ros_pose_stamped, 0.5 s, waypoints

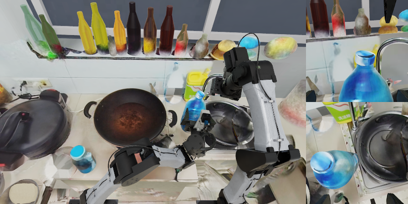R 380 -256 513, 50 -9 -86, -24 -97 -4, 63. L 344 -173 427, 97 -12 21, -11 -99 -6, 90. Camera -102 48 988, 66 -2 -75, 0 -100 3
right_pose: {position: {x: 0.3797, y: -0.2562, z: 0.5132}, orientation: {x: 0.957, y: -0.123, z: 0.262, w: 0.013}}
right_gripper: {position: 0.0635}
left_pose: {position: {x: 0.3440, y: -0.1733, z: 0.4267}, orientation: {x: 0.627, y: -0.060, z: 0.776, w: 0.022}}
left_gripper: {position: 0.0905}

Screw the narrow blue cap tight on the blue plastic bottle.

right_pose: {position: {x: 0.3800, y: -0.2557, z: 0.5139}, orientation: {x: 0.957, y: -0.120, z: 0.263, w: 0.010}}
right_gripper: {position: 0.0645}
left_pose: {position: {x: 0.3457, y: -0.1678, z: 0.4312}, orientation: {x: 0.630, y: -0.049, z: 0.775, w: 0.024}}
left_gripper: {position: 0.0922}
